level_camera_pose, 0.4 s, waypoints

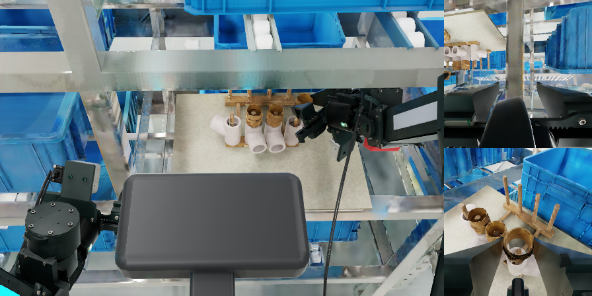R 154 697 559, -54 57 62, 76 0 65, 36. L -191 666 356, 14 43 89, -99 0 16, 64. Camera 799, 0 83 55, 100 0 0
R539674390446557562576500565036 L452667339514543589401500516064

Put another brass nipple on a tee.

R539679390446558561575500566020 L452666339514543589401499516063
